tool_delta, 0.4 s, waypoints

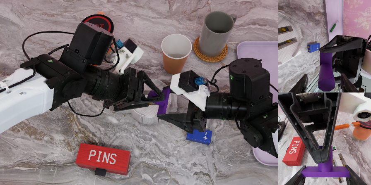R 48 574 259, -91 35 22, 23 -2 97, 66. L 12 555 261, 82 58 -2, 57 -81 -15, 55. Camera 723, -2 89 45, 100 2 0

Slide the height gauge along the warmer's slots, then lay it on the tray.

R500500500500500500459 L503501504499500501499
